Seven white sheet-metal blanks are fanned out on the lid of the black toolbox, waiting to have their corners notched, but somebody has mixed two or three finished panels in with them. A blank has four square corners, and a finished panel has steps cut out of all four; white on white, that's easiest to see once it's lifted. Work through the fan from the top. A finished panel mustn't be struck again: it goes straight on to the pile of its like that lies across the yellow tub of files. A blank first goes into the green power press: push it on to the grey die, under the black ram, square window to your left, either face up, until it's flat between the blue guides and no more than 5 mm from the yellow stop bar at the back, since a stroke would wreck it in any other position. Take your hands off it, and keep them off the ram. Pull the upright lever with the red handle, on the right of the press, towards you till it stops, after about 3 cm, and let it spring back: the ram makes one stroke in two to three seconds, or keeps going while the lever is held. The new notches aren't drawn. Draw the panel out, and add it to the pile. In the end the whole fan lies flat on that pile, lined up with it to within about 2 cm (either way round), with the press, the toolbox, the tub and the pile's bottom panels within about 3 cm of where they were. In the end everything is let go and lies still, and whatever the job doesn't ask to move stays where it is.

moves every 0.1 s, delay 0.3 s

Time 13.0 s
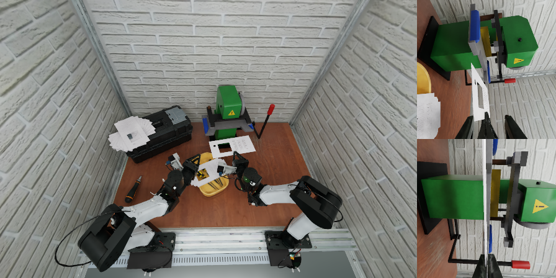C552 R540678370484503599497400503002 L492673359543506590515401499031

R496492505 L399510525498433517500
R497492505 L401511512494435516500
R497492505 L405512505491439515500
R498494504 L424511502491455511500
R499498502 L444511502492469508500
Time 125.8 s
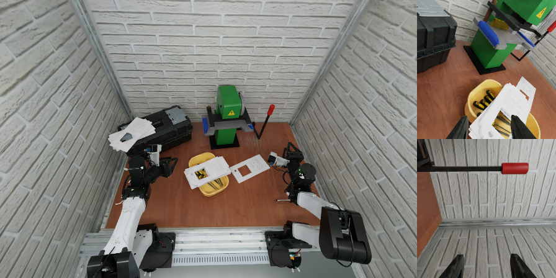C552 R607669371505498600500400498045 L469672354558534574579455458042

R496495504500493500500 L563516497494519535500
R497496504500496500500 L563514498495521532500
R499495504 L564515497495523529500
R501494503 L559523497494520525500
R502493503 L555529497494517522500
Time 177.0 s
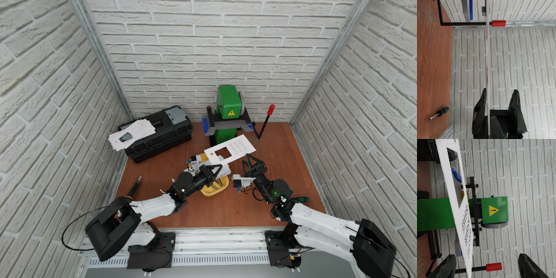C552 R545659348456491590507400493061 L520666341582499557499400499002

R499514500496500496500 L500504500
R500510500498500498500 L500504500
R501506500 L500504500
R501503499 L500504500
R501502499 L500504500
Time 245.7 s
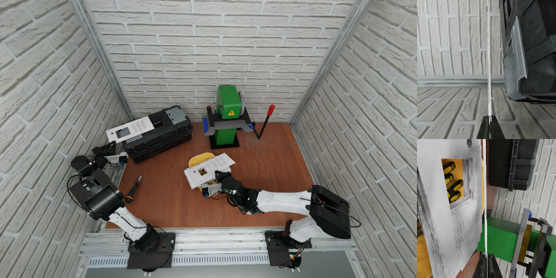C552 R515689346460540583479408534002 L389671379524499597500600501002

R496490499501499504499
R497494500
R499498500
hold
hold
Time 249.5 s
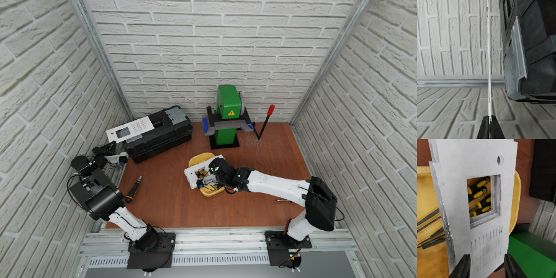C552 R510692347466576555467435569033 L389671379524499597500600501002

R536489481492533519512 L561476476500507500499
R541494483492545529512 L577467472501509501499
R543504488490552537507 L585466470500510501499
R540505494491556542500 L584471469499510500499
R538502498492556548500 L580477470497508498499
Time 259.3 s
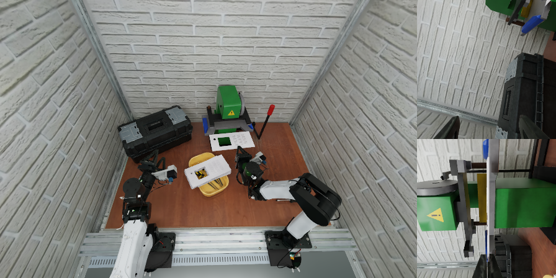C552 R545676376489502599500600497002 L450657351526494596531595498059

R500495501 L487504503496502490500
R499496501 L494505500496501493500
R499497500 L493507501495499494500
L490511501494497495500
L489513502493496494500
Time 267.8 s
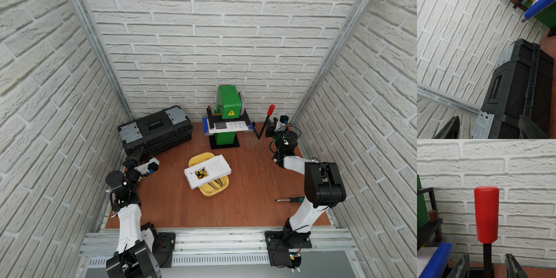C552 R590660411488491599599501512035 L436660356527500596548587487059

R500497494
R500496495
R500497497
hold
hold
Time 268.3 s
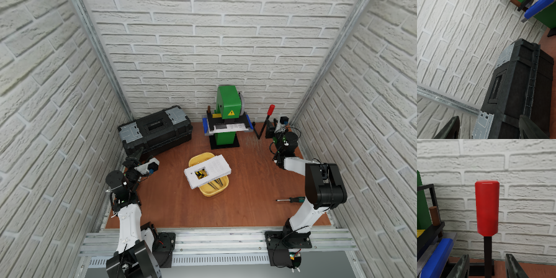C552 R590660409488492599599501512035 L436660356527500596548587487059

R500502501
hold
hold
hold
hold
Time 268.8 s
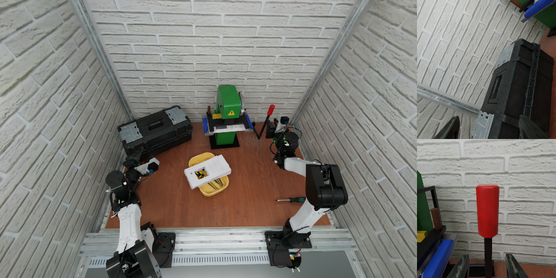C552 R590659409488491599599501512035 L436660356527500596548587487059

hold
hold
R496502494499501497510
R491504487499501493510
R478507470497502482506
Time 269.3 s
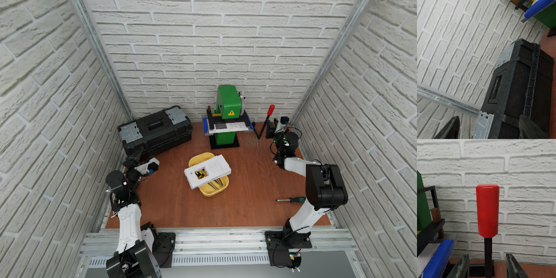C552 R590659409488491599599501512035 L436660356527500596548587487059

R466506457497502473500
R450511457500502458500
R444519464503503446500
R440533477506506434500
R438539484508508427500
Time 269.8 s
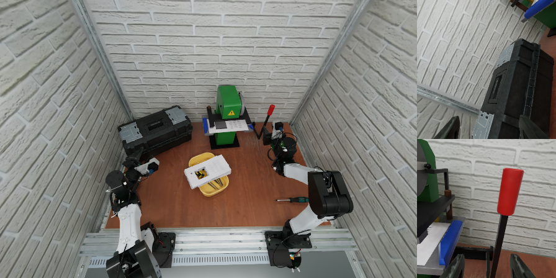C552 R582663399487497599598485513044 L436660356527500596548587487059

R436531493512508424500
R436523498513508425500
R446505510514508436500
R453490521515507447500
R473485526512507465500
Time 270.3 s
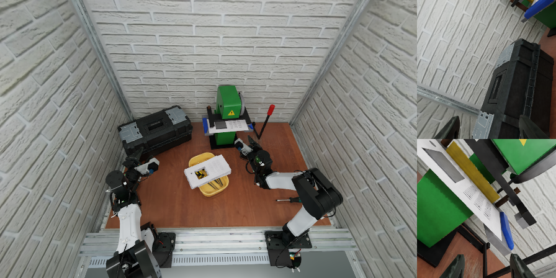C552 R552678388482505598555418515044 L436660356527500596548587487059

R487490525508506478500
R495497516504505488500
R498502509502503493500
R498504505500502496500
R499504504
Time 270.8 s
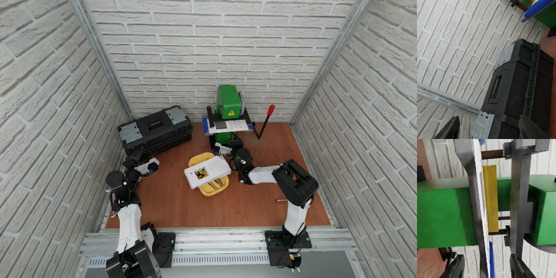C552 R536677395486500599506400500044 L436660356527500596548587487059

R498504503
R498503503
R498503503
R499501502
hold
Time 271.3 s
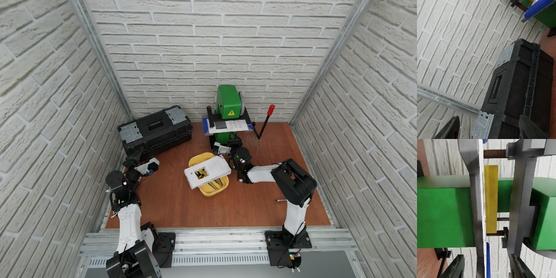C552 R536677396487500599502400500044 L436660356527500596548587487059

hold
hold
hold
R499500503
R498500506
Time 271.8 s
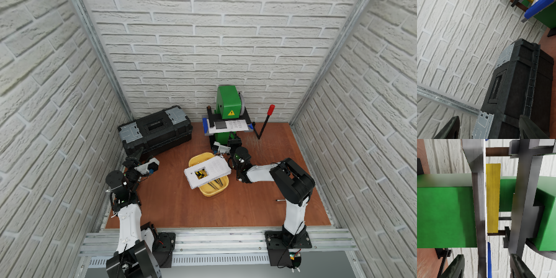C552 R536678397489500599501400500044 L436660356527500596548587487059

R497500515
R497501521
R497502520
R500504517
R501505510499499499460
R500505505499498499460
R500504502499498499475
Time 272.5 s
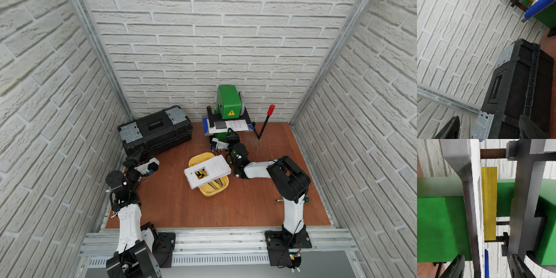C552 R534676403490498599502400498044 L436660356527500596548587487059

R500502501
R500497499
R501495497
R502491484
R504488472
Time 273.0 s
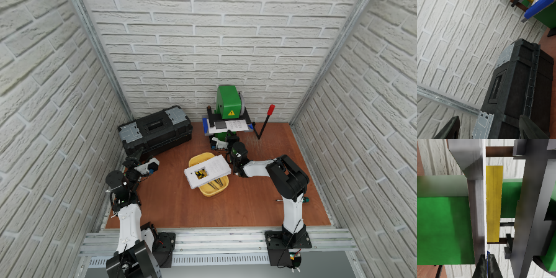C552 R534678404490499599501400499002 L436660356527500596548587487059

R507488447
R508488429
R502490419498498501499
R497493419497496501499
R482500427491491500499
R471508433486487499499
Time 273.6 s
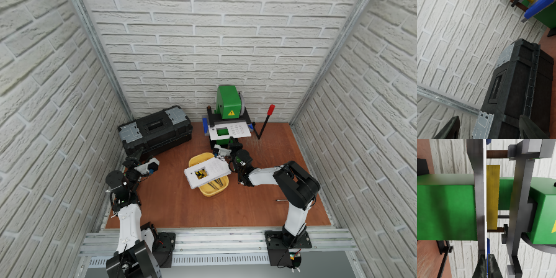C552 R537677389488502599499400502002 L436660356527500596548587487059

R463513439481484497499
R460519440478482495499
R465522447479484493499
R467518454481485494499
R479508470487491497499
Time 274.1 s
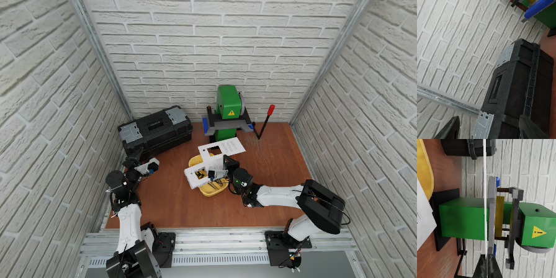C552 R524679360469516594494401515002 L436660356527500596548587487059

R490499482492495500499
R497492492497499503499
R499487496499500505499
R498482497501500506499
R497481498502499507499
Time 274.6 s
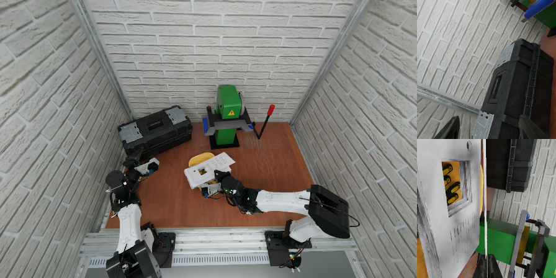C552 R514688346459539583479408533002 L436660356527500596548587487059

R496479498502499507499
R496479498502499508499
R497481499502500507499
R497487499502500505499
R497494500
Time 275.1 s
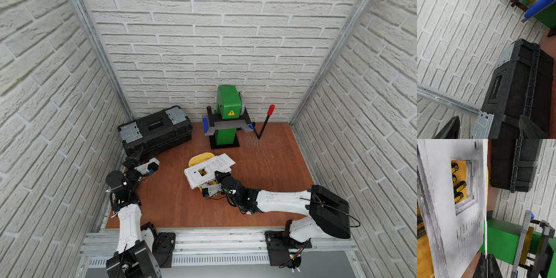C552 R514689346459540582479409534002 L436660356527500596548587487059

R499498501
hold
hold
hold
hold
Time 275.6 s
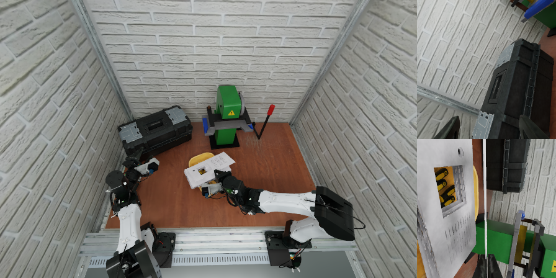C552 R513685345457537582483407533002 L436660356527500596548587487059

R501502500
R501502500
R501502500
R501502500
R501502500
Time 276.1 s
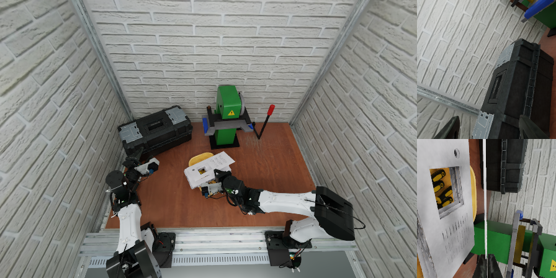C552 R513684345457536583484407532002 L436660356527500596548587487059

R501502500
R501502500
R501502500
R501502500
R501502500
R501502500
R502511500499500498499
R503519500498500496499
R503525501498500496499
R503530502499500496499
R503529502499500497499
R501523501
R499510501501499501499
R498503500
R500502499500499501533
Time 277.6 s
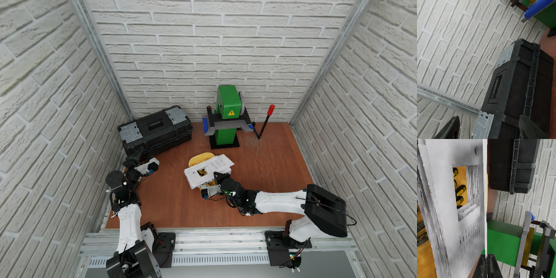C552 R513691345458539582481408534002 L436660356527500596548587487059

R500502499499499500533
R503509498496499497522
R504516496492499494500
R506526494485499490500
R507532491478498487500
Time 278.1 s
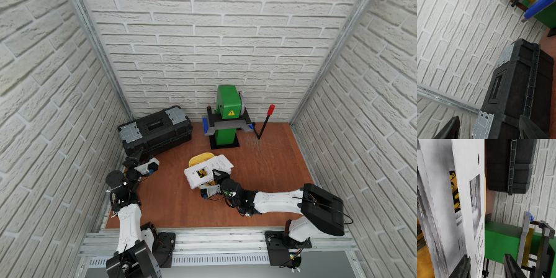C552 R512691346457537583483407533033 L436660356527500596548587487059

R508530490472498485500
R511530488468498483500
R511526489468498483500
R511525488469498483500
R511527488471498483500
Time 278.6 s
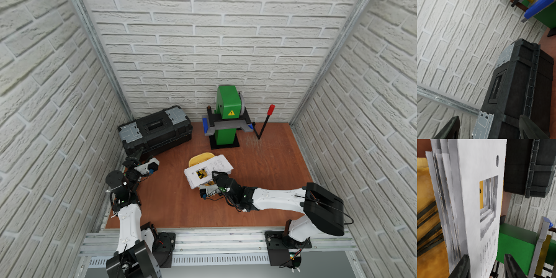C552 R512695345460553575475415547033 L436660356527500596548587487059

R512527488473498484500
R512524489477499486500
R511520491481500488500
R511510489486500492500
R511503486490499494500
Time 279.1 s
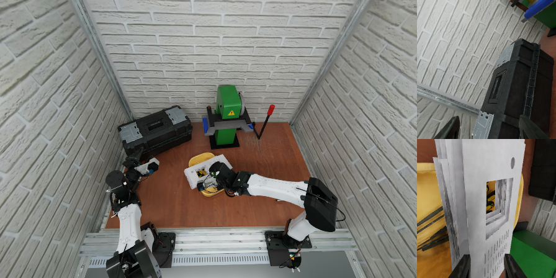C552 R511695346467574558467433566033 L436660356527500596548587487059

R525492483496500498526
R536479483502502503526
R555469489511504511515
R566468499518506517500
R571471510523507521500
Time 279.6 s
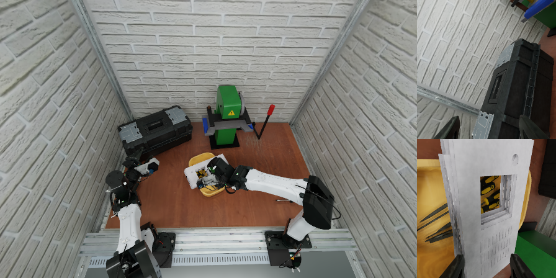C552 R513693345470579554465438571051 L436660356527500596548587487059

R568471515526506523500
R558468515526503523500
R550466513526499523500
R530473508520496518500
R514483502514493512500
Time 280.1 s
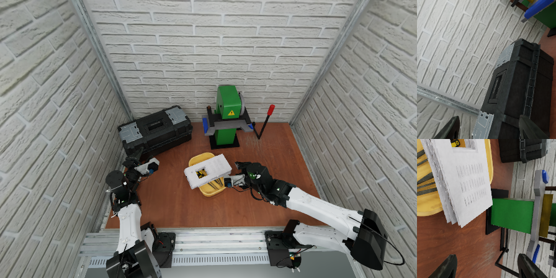C552 R542680347462552576493416554059 L436660356527500596548587487059

R497494497507491506500
R493502495503491502500
R494507495500493500500
R496510495499495499500
R498511496498496498500
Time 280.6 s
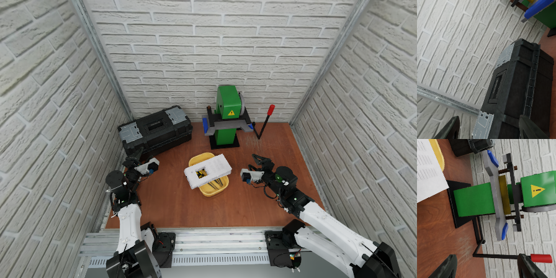C552 R555669351456524587513406533059 L436660356527500596548587487059

R499513496497497498500
R499511496497497498500
R499508497498498499500
R500506498
R500505499
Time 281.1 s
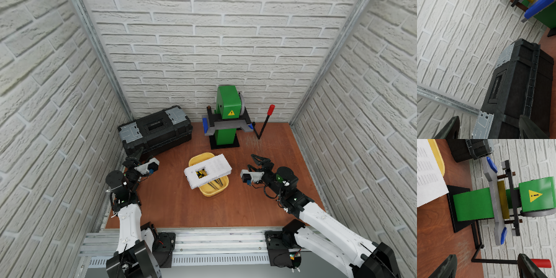C552 R553669350453523585512406532059 L436660356527500596548587487059

R501503500
hold
hold
hold
hold
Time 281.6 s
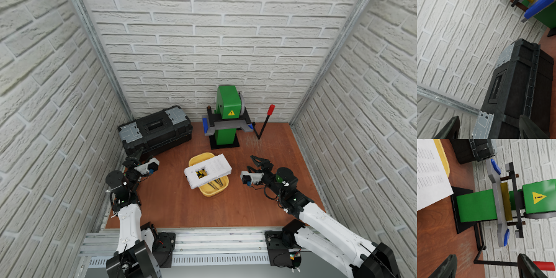C552 R553671350452524584511406533059 L436660356527500596548587487059

hold
hold
hold
hold
hold
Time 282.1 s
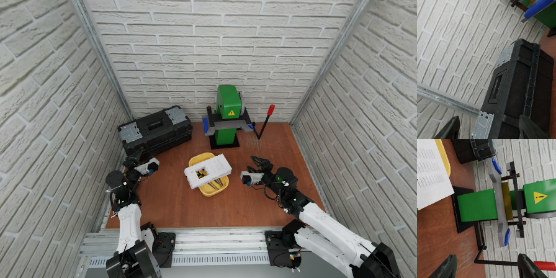C552 R553671350452525584511407534059 L436660356527500596548587487059

hold
hold
hold
hold
hold
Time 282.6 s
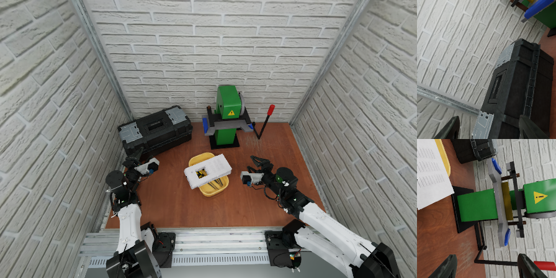C552 R553671350452525584511407534059 L436660356527500596548587487059

hold
hold
hold
hold
hold
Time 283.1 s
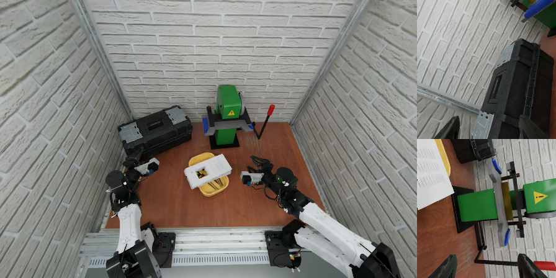C552 R553671350452525584511407534059 L436660356527500596548587487059

done
